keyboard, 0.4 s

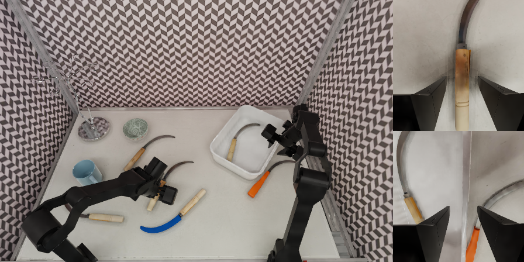R 326 824 559, -25 95 17, 79 30 -54, 43. L -163 866 392, 11 93 34, 94 1 -34, 49. Camera 890, -1 78 63, 100 1 0

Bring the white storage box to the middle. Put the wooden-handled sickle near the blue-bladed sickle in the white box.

R> a2 f4 w1 x43 L> f5 w1 x49
